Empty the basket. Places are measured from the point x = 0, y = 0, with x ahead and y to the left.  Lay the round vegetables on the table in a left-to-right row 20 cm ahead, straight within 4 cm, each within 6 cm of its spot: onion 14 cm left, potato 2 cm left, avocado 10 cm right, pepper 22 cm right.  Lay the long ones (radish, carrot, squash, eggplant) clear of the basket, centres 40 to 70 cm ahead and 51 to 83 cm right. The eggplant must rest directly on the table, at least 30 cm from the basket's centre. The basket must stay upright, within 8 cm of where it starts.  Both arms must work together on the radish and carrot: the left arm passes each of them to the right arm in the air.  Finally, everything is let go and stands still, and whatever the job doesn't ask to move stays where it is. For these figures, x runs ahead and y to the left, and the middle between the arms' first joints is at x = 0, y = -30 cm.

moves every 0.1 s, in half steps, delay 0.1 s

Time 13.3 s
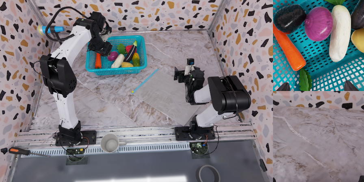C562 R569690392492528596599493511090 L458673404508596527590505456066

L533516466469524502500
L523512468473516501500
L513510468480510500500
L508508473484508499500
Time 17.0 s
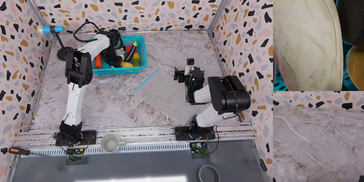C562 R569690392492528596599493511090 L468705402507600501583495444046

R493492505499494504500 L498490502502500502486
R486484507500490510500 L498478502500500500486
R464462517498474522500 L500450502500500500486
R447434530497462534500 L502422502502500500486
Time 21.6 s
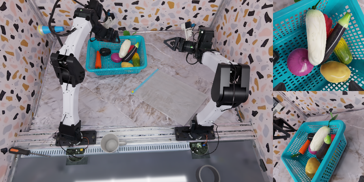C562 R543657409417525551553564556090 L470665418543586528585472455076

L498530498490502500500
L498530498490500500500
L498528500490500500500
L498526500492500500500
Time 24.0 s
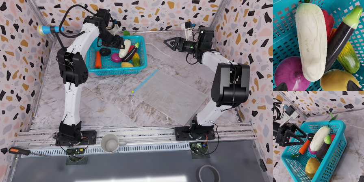C562 R543657409417525551553564556090 L478681421544586525583471452072

L520574533501494504500
L517564528501494504500
L514554519501494504500
L515546515501496504500
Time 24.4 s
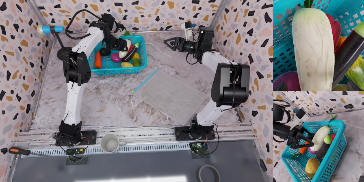C562 R543657409417525551553564556090 L480688424544586526583472452072

L510538510499496506500
L506534509499496506500
L503532507499496506493
L502526509499496506493
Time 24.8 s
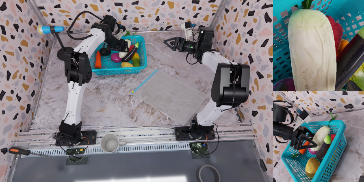C562 R543657409417525551553564556090 L481690425544586526583472452069

L503524507499496504486
L503524507499496504486
L505520507499496504486
L503514505499498504486
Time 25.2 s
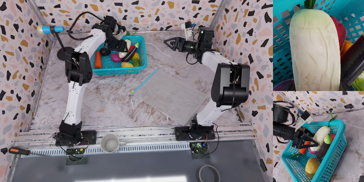C562 R543657409417525551553564556090 L481692426542587526584473453052

L502508502500498502486
L499498504502498500486
L500496502502500500486
L498496502502500500486
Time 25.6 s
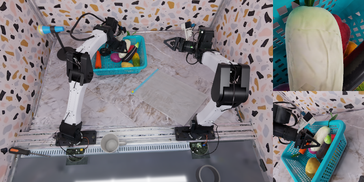C562 R543657409417525551553564556090 L482694426541587526585474454039

L498496502502500500486
L500496502502500500493
L500496502502500500493
L500496502502500500493
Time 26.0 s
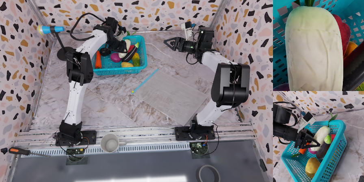C562 R543657409417525551553564556090 L482694426541587526585474454038

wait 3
L500486500
L500474500502500498490
L500442498505500497490
L502410498507500495490
L515390495510500492490
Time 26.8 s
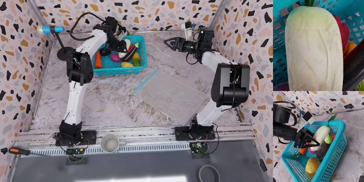C562 R543657409417525551553564556090 L482690427541587528585475454038

L528388485510500490490
R496494507495500503500 L558406465507498485490
R491490514491498506500 L586406450508498481490
R480480529479498514495 L616386444514496470490
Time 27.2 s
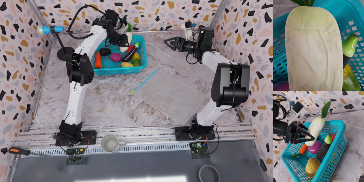C562 R543656409417524551553563556090 L487681426544584532585474454038

R472478537467496520495 L633368448522494464490
R462478537458492524493 L629382459522494460490
R458478534454492527500 L618400471522494462490
R465486521456492524500 L587432485517494469490
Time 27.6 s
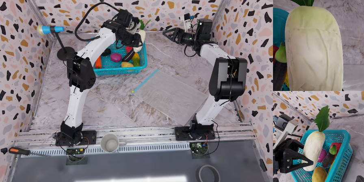C562 R539650419415522548547573550081 L511667416556574538579465450038

R471492510459492520500 L562452494513494476490
R482502500469494514500 L530458502509494484490
R489508494478494510500 L509456506511496488490
R492512488482494507500 L501456504508498489490
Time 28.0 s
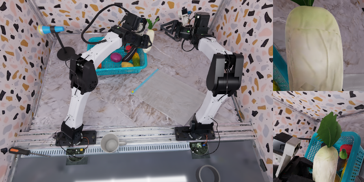C562 R536647422413521545542581542081 L518667415560569540578461451038

R492512488487494503500 L500460502508498491490
R492512490489494504500 L498460500507500493490
R493510493489494504500 L498462498507500493490
R493508493491496502500 L498462498507500495490
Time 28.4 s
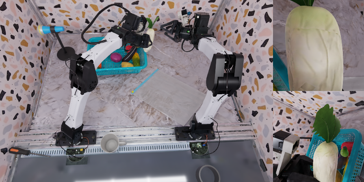C562 R536648421413522544540583539081 L519666415561568542578460452038

R495504495496498501500 L498468498505500495490
R497500495 L498480500
L500494502
L500506502
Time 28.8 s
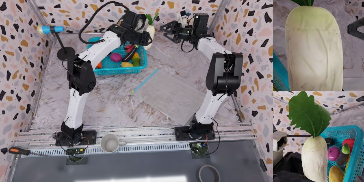C562 R535649420412522542539584537081 L518661415562565544577460450038

L500508500
L500508500
L500508500
L500508500
L500508500
L500508500
L500508500
L500508500
R485500505500500500500 L500506500
R471502510 L500506500
R447506522498500502500 L500506502
R430508535 L500506502
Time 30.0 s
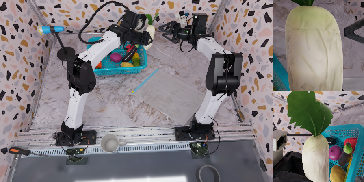C562 R532649420411522540538585537081 L519660415563564544577459450038

R434512546 L500506502
R445510548502508500500 L500506502
R467504544504510501500 L500506500
R478500538506510501500 L500506500
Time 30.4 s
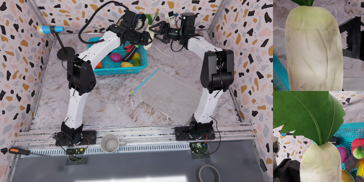C562 R520652422410523537537586536081 L518660415563564544577459450038

R489494534506508501493 L500506500
R496494530506508499493 L500506500
R501492527506506499486 L500506500
R500494522506506499486 L500506500
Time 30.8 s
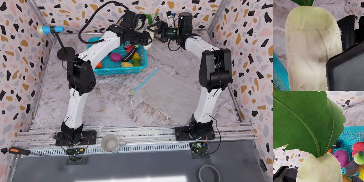C562 R519652424411523539537586535072 L518660415563564544577459450038

R500496522504504499486 L500506500
R500498522504504499486 L500506500
R498498518504504501486 L500504500
R498502510502502500486 L500504500
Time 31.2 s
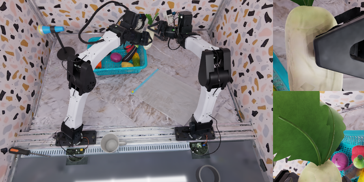C562 R519651426411522540538585536050 L518661415563564544577459450038

R497500505502502500486 L500504500
R497498504502502500486 L502504498
R497498504502502500486 L502502498500500502532
R499498504502500500493 L502502498500500502532
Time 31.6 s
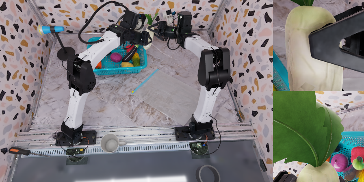C562 R519652427412522541538585536041 L518661415563565544577459451043

R509496498502500500493 L493492493500500500520
R520496490500500500493 L486478489
R544500484499500496490 L466462479500498500500
R564504478500502492490 L444446466498494502500
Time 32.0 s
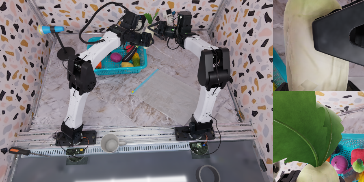C562 R519651428412522542538585537041 L518663415562566542577459452068

R592534488499506473490 L420446470491482504500
R607560495498510459490 L409448477484468507500
R625586499488512438490 L380486496470442516506
R632602502481514425490 L365530501456422526506
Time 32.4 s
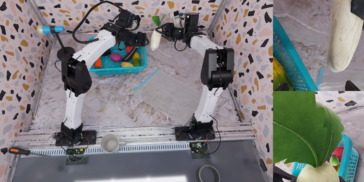C562 R534658430420535549554578533041 L507661412554573542584458465071

R642614496462518415490 L351552502450408533512
R651640480438522412490 L340566504450400537509
R657656459425518407490 L340582502453400539510
R663656443419512406490 L344588495455406542506
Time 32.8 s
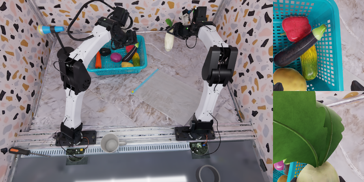C562 R555669438448568551584552516041 L488669414525588540594467513084

R657642432422502411490 L374568489466424538505
R648626424425496415490 L401542486478442530500
R621606418434492432490 L434516483487462522500
R598588418442490445490 L456502485495478515500
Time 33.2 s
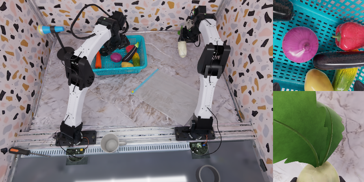C562 R574685438480592534598519504041 L475678414503595531589483543088

R567576422452490464490 L469496490498486512500
R548568436462492476490 L475498493498490510500
R530562445470494488490 L477496491498492510500
R519562449475496495490 L479496494498494510500
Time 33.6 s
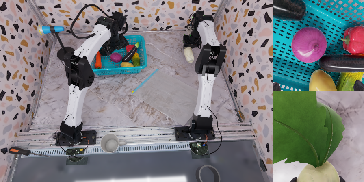C562 R583695434500598520600499506041 L472678413499595530586486548088

R513562454476498499490 L483496494498496508500
R510550459482498500490 L488496498
R509532467485500501490 L492502498
R507526465485500501490 L496502499
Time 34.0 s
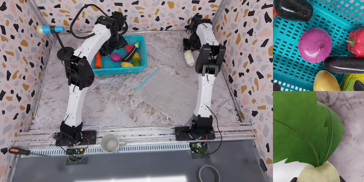C562 R584701432501599516600498507041 L470678413495595530586489550088

R507514465485500501490
R505512464485500503490
R505512464485500503490
R505512464485500503490
R505512466485500501490
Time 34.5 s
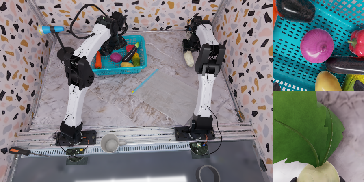C562 R584702432501599516600498507041 L470678413495595530586489550088

R505510466485500501490
R502508470487498502490
R501508474489500502490
R498506481491500502490
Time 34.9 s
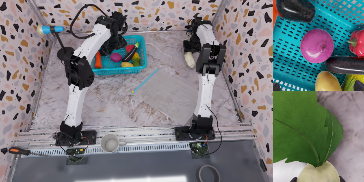C562 R585703430501599513600498507041 L470678413495595530586489550088

R496504489
R495502497
R494500507
R495498513
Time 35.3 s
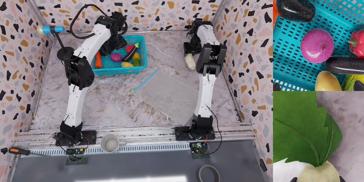C562 R586704426500600508600499507041 L470678413495595530586489550088

R495498515
R497498516
R497496514
R497496514
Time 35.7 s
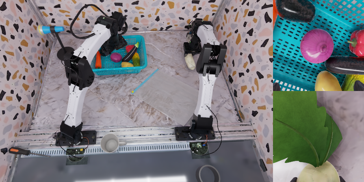C562 R585704426500600508600500507041 L470678413495595530586489550088

R497498514
R500498512
R500498510
R501498506
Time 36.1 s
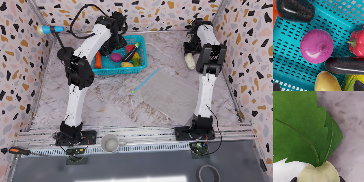C562 R585703427500600509600499507041 L470678413495595530586489550088

hold
hold
hold
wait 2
R500500500500500500527 L499514504
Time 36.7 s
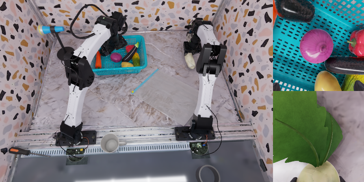C562 R586703428500599510600499507041 L470678413495595530586489550088

R500500500500500500527 L498526510
R500486498498500500517 L496558520498500500500
R500472498 L496582528496500497500
R500440492500500500500 L495596534
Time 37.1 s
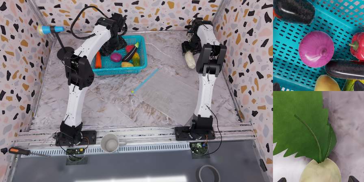C562 R586702429500599512600499507066 L469682414495595529585489551088

R500420482498500500500 L499596536
R499402473502500498500 L502578531
R498388471506500499500 L507558528504504499500
R499406467506500499500 L505540524506504499500
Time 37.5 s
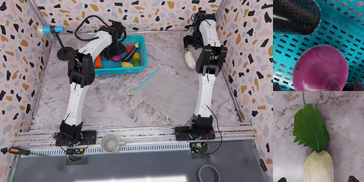C562 R586692431500599516600499507066 L468698418495596526585490552088

R498404471509500498500 L504534519
R498416479511500498500 L502530513
R500434482508500500500 L498528510
R501450484 L499520506
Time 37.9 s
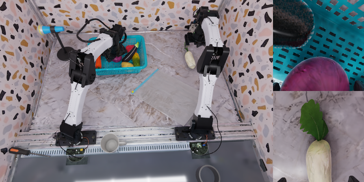C562 R586684429500598518600498507066 L469703421496596529585488551088

R501460486 L500512502
R499460485 L500508498
R499460485 L499506496
R498462489 L499506496498502502493
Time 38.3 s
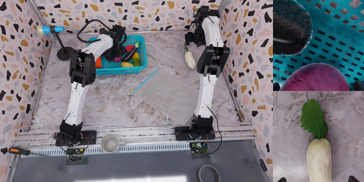C562 R585684428500598518600498507066 L469704422496595529585488551088

R500470492 L499506496498502502493
R501488494 L499504496498502502486
R500506498 L498506498498502502486
R500516498 L498506498498500502486
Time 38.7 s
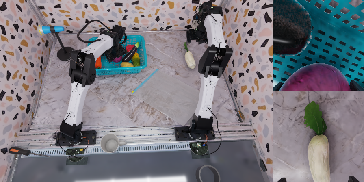C562 R585677427501598521600498507066 L469705422496596529585488551074

R500516500 L498506498498500500486
R488514500496502499500 L500496498498500500486
R478512498 L500488498498500500486
R451508492495508495500 L498460498498500500486
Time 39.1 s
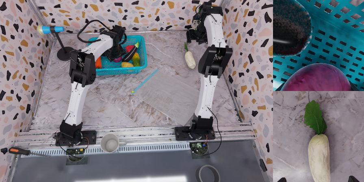C562 R585677427501598521600498506066 L468705422496596529585488551067

R426504485495514493500 L498436498498500500493
R390494478500522492500 L489404494500500500493
R369478473506528489500 L479386483500502500493
R354460476518534489500 L455380458494504499490
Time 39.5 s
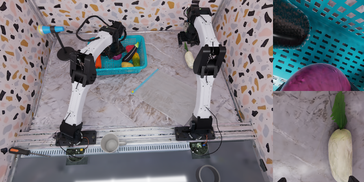C562 R571680424503599516600496504066 L468698422496596528586489550067

R347452481529540490500 L437372436490506498490
R347456481534544493500 L416354411493508496490
R350462484539548498500 L405336397497510493490
R352468484544550503495 L396344381501510494490
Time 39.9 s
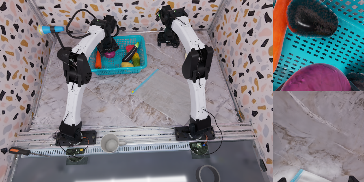C562 R541675418509597524599492493066 L458685414496598520587493550067

R354466487549552508495 L394362378505510495490
R351468490554552517495 L388402377509508498490
R352468494558552526500 L385428381512506500490
R371476502553550531500 L383464384513498498490
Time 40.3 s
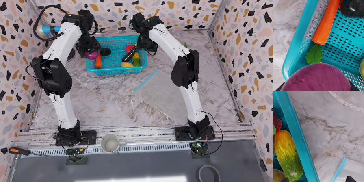C562 R513673410511591540597499477060 L438668394497598519587493549067

R392488509549550532500 L385484393515494495490
R425496515538542526500 L388514400512488492490
R454506525529536520500 L395534405510486490490
R482514529520526510500 L399550414512486492490
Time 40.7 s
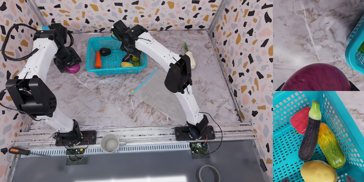C562 R493669406505583555590520462060 L415672370498599516581492558067

R494518529513520505500 L402560419513488497490
R499516526512514500500 L403566425517492508490
R500518522509510498500 L402570431519496516490
R500518522509508496500 L414568442518500522490
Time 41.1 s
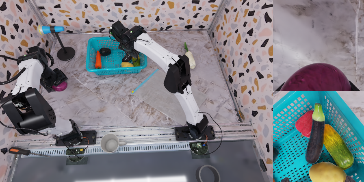C562 R493669407505582557587524458060 L400685354499599514574491567067

R500520520507506495500 L421564455518502524490
R498518518507506495500 L441554480518506524490
R500512512505504497500 L452546494516506524490
R501504506 L467532512516506520490
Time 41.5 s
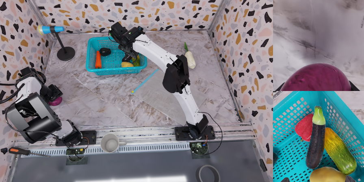C562 R492671409508580559587524456060 L391699342494599515572494569067

R502496502 L472522519515504517490
L475512521513502515490
L480508518512500513490
L483502515508500510490
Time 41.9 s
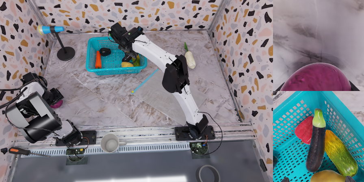C562 R493672410509579561586524456060 L389705342490598518574495567067

L485496511507500507490
L485492511507500507490
L488492510505498507490
L490492508505498507490
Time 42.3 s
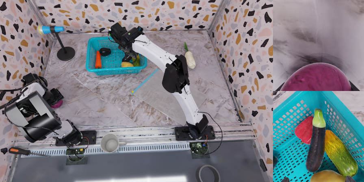C562 R493672410509579561586524456060 L389706343489597520574495567067

L491492506505498505490
L493492507505498505490
L495494505
L497494504
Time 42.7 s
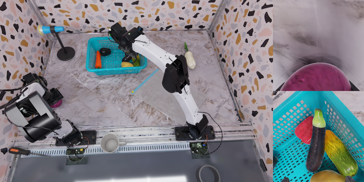C562 R493672410509579561586524456060 L388706343488597521574495567067

L498496502
L500496500
hold
hold
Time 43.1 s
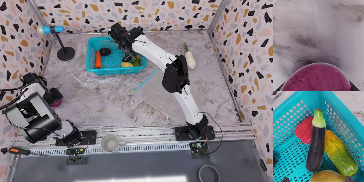C562 R493672410509579560586524456060 L387705344486597522574495567067

hold
hold
R498508508500498500500 L500500500498500500523
R499518516500496498500 L500500498498500500523
